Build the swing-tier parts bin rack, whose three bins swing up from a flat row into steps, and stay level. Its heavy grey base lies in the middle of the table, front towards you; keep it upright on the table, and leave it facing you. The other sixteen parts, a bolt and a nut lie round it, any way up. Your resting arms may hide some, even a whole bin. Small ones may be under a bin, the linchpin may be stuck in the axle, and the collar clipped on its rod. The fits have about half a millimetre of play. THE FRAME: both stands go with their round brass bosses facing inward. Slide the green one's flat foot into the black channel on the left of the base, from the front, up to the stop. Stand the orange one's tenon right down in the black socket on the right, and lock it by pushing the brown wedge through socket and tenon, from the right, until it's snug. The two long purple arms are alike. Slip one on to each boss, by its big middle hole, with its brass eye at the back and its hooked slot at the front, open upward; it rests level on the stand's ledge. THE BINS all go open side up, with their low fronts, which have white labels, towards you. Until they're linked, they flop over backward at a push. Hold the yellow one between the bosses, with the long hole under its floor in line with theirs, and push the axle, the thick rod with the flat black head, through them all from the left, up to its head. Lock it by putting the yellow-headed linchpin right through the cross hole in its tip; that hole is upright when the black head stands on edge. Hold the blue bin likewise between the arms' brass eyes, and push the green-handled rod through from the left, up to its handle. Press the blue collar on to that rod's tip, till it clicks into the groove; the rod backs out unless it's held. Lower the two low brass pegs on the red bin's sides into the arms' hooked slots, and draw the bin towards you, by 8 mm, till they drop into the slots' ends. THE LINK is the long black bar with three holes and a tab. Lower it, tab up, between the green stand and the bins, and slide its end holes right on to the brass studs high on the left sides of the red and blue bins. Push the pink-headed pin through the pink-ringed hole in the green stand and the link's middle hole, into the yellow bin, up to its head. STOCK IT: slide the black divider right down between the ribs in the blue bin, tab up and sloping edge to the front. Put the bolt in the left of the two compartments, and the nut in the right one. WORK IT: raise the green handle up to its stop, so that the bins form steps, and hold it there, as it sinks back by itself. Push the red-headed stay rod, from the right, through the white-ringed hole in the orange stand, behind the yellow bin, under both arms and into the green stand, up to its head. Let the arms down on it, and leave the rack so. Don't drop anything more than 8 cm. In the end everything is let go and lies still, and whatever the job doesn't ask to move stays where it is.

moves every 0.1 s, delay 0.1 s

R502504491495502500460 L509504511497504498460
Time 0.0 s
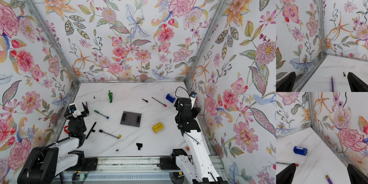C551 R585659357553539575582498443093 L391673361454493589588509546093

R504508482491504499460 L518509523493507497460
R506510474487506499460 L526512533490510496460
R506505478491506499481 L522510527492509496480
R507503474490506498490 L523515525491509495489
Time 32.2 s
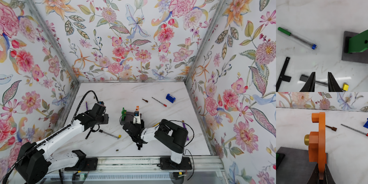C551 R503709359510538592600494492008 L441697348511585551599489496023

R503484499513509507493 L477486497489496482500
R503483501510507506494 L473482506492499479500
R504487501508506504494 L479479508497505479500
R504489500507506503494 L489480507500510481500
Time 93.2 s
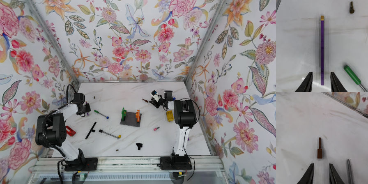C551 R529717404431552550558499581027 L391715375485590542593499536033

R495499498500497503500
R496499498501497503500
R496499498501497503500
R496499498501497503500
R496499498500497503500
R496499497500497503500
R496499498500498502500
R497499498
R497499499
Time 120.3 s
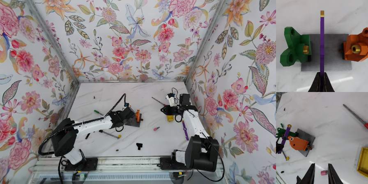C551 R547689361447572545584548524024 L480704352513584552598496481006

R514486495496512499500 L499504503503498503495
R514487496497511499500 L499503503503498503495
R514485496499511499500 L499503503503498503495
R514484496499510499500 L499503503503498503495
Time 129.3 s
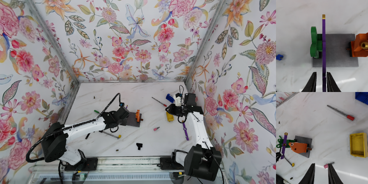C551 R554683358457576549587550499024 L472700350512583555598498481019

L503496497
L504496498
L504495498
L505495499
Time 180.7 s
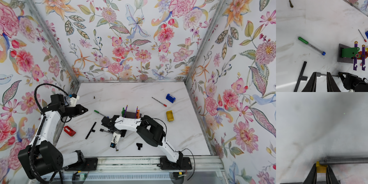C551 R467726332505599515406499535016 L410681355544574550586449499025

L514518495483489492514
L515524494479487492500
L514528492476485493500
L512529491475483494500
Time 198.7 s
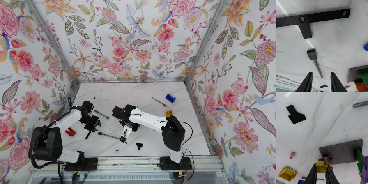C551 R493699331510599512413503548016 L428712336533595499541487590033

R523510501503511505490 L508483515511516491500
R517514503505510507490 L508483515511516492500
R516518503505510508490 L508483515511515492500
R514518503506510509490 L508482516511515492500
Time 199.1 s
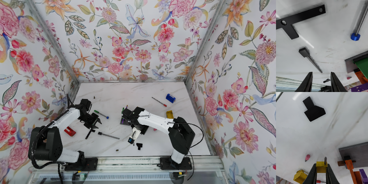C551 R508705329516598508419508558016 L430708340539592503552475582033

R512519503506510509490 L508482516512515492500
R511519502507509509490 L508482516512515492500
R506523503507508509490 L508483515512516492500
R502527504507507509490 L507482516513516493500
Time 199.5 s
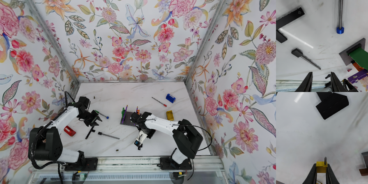C551 R519715326517598507425508566016 L431703343545589507561464571033

R497529506507506509490 L507482516513515493500
R490517510507504509490 L507480517515517493500
R483504513507503509490 L507478519516519492500
R479496515507502509490 L507475520519520492500
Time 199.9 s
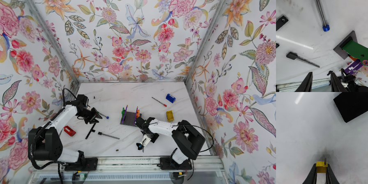C551 R525724323517598506428508569016 L432698346549586510567455559033

R482495512505501507490 L507474521520521492500
R484494510504501506490 L507474519521521492500
R485494509504501506490 L507473519521521492500
R485494509504501506490 L507473519522521492500
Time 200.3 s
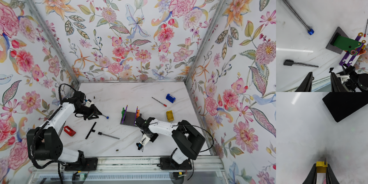C551 R524724325514599508428505570016 L432690351557581516574442534033

R485494509504501506490 L506473519522521493500
R486494509504501506490 L506473518523520493500
R486494509504501506490 L506472518524520494500
R487494508503501505490 L505471517525519494500
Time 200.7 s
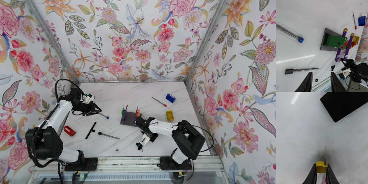C551 R523724325514599509428504570016 L432683355563575520575435508033

R488494507503501505490 L505470517525519495500
R488494507503501505490 L504470517526519495500
R488494507503501505490 L504469517526519495500
R488494507503500505490 L503470516526518495500
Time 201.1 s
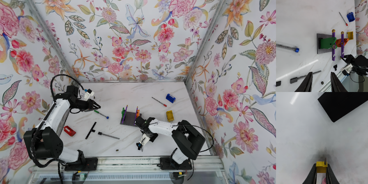C551 R523724325513599509429503570016 L432675358568569525573434482033

R488494506503500504490 L503469515527518496500
R488494506503500504490 L503469514527517496500
R488494506503500504490 L503468514528517496500
R488494506503500504490 L504476512521513496500
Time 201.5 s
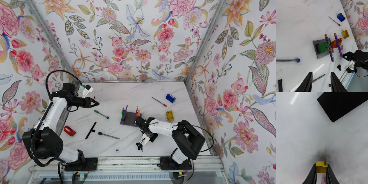C551 R523724325513599509429503570016 L432668361573562530568441457033

R489494507503500504490 L503478511520512497500
R490495506502501504490 L503479510519511497500
R492496505502501503490 L502478511519511497500
R494497503 L502481510515508497500
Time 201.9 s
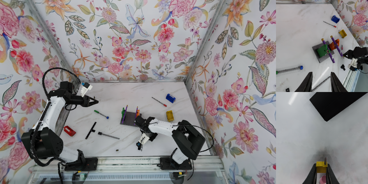C551 R522724327512599511429501570016 L431664362575558532564448443033

R494497502 L503483510513508497500
R495497502 L502485508512507497500
R495497502 L502484509513507497500
R495497503 L501483509514507497500
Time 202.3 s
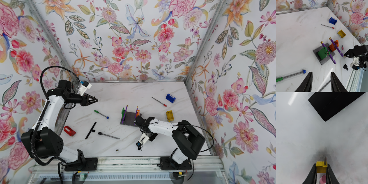C551 R522724327512599511430501571016 L431660363577555533560456433033

R495497503 L502482509514507497500
R495497503 L502484508512506497500
R494497502 L502487508509505496500
R494497502 L502490507507504496500
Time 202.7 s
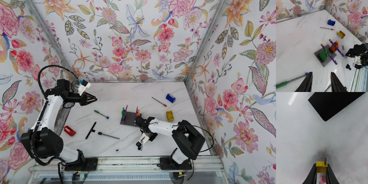C551 R522724327512599511430501571016 L431657364578552534557462427033

R495498502 L502491507506503496500
R496498502 L502492507505502496500
R496498501 L502492507505502497500
R496498501 L502492507504502497500
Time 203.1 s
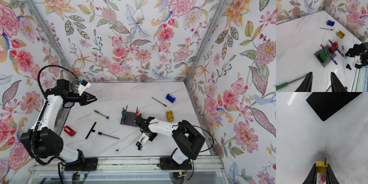C551 R521723327511599511430500571016 L431657364579552534556463426033

R496498501 L502493506504502497500
R496498501 L502492507505502497500
R496498501 L502493507504502497500
R497498501 L502493507504502497500
R497499501 L502493507505502497500
R498499500 L502493507505502497500
L502493507505502497500
L502493507504502497500
L502493507504502497500
L502493507504502497500
L502493507505502497500
L502493507505502497500
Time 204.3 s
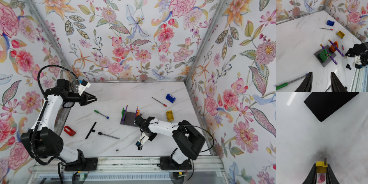C551 R521723327510599512430499571016 L431657364579551534556463426033

L502494506504502497500
L502494506503501497500
L501494506503501497500
L501494505503501497500
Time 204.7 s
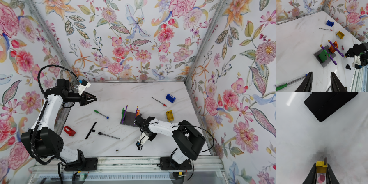C551 R520723327510599512430499571016 L431656364579551534555463425033

L501494505503501497500
L501494505503501498500
L501495506503501498500
R500503501 L501495505503501498500
R500506501 L501495505503501498500
R500508500 L501495505503501498500
R502511499 L501495505503501498500
R503514497 L501495505503501498500
R505516496498500498490 L501495505503501498500
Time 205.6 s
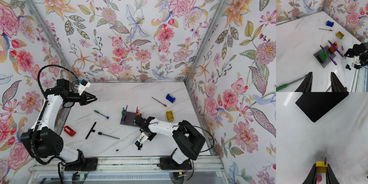C551 R519723329507599514430495571016 L431656364580550534555463425033

R507515494497500497490 L501496505503501498500
R507512494497500497490 L501497504503501498500
R507510495497500497490 L500498503
R507510494497500497490 L500498502
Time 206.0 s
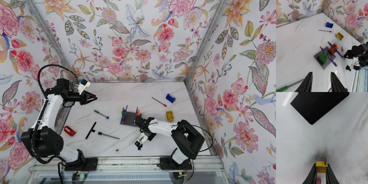C551 R519724329507599514430495571016 L431655365581549534554463424033

R507510494497500497490
R508510494497500497490
R508510494497500497490
R508510494497500496490
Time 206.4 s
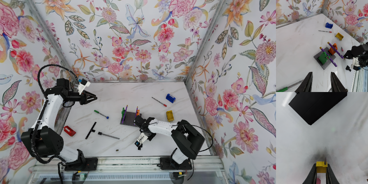C551 R518724329506599514430494571016 L431655365581548534554463424033

R508509494497500496490
R508509494497500496490
R508509494497500497490
R508509494497500497490
R508509494497500497490
R508509494497500496490
R508509494497500496490
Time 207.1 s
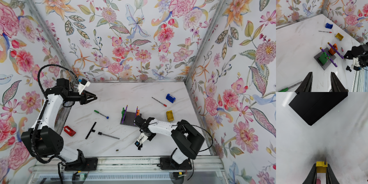C551 R518725329506599514430495571016 L431655365581548534554464424033

R507508495497500497490
R507506496498500497490
R506506496498500497490
R506506496498500497490
R506506496498500497490
R506506496498500497490
R506506496498500497490
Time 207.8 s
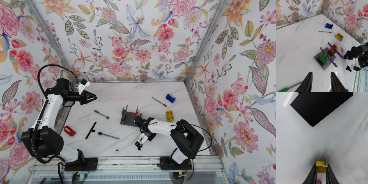C551 R519726328507599513430496571016 L431655365581548534554464424033

R506505496
R504503498
R503501499
R503501499
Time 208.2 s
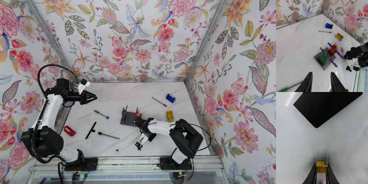C551 R520727328509599512430498571016 L431655365581548534554464424033

R501499499
R499497500500500500490
R500497500500500500516
R500497500500500500516
R500497500500500500514
R500497500
R500497500
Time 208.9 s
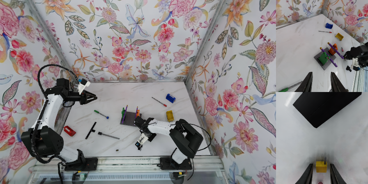C551 R519727328509599512430497571031 L431655365581548534554464424033

R500497500
R499497500
R499497500
R498494500
R497492500
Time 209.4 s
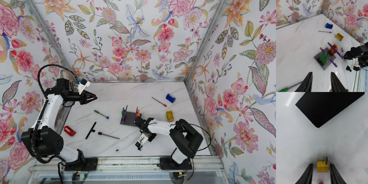C551 R520727327509599511430498571031 L431655365581548534554464424033

R495484500
R493476501
R490466503501502502500
R489460503501503502500
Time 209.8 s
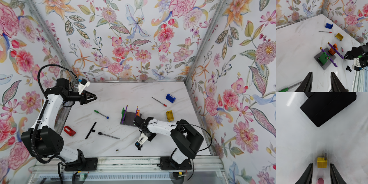C551 R519723327509599511429499571031 L431655365581548534554464424033

R485449504501506503500
R481440503500509504500
R479434502500513505500
R479433498499515505500
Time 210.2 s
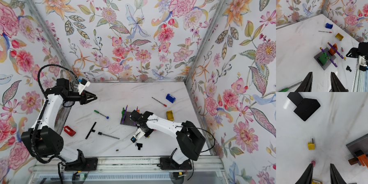C551 R511707331505599514433493574031 L431655365581548534554464424033

R475456496498518505500
R470479495496521506500
R477499495495518503500
R472508498496519505500
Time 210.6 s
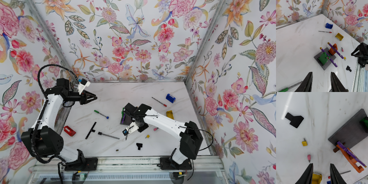C551 R502692332499599515446487583031 L431655365581548534554464424033

R465506502498520508500
R463503504500518509500
R457505505500519511500
R454506505500520512500
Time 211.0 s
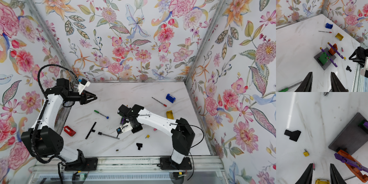C551 R494696331498599512461488591031 L431655365581548534554464424033

R457505505500518511500
R454507504499519512500
R451507503498520512500
R455506503498519512500
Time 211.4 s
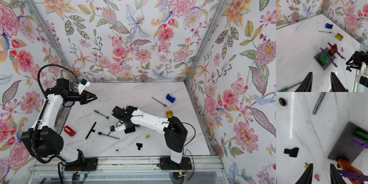C551 R483699331494599511478488597031 L431655365581548534554464424033

R453508501498519512500
R452509499497520512500
R455507500498518512500
R453511499497518512500
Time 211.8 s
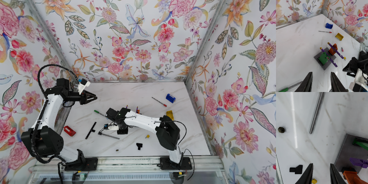C551 R472703330489599509496490599031 L431655365581548534554464424033

R454513498497519512500
R453514498497518512500
R459516498497515511500
R467515500498512510500
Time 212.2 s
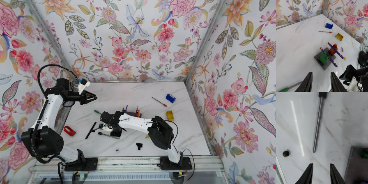C551 R462709327484598508512494599031 L431655365581548534554464424033

R473512502499510509500
R476511502499508508500
R479510501499506507500
R482511501500504506500
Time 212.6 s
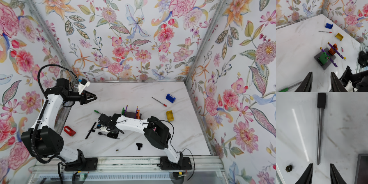C551 R457712327480598507521497598031 L431655365581548534554464424033

R484510501500503505500
R486510501500503505500
R487512500500503504500
R488512500500503504500
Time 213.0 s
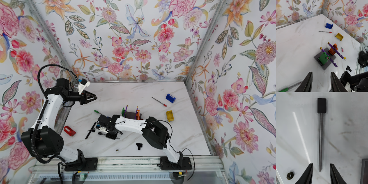C551 R454715326478597507525498597031 L431655365581548534554464424033

R489510500500502503500
R490507501500501503500
R491504502
R491503502500501503500
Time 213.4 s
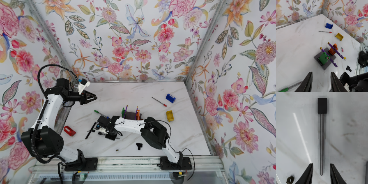C551 R454717326478597507526499596031 L431655365581548534554464424033

R492502502500501503500
R492502503501501503500
R492502503501500503500
R492502503501500503500
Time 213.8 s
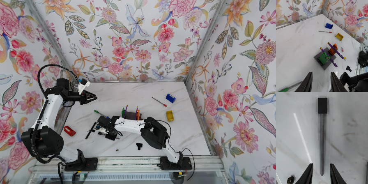C551 R454717326478597507527499596031 L431655365581548534554464424033

R492502503501500503500
R492502503501500503500
R492502503501500503500
R492502503501500503500
R493502502
R495502501
R497501501
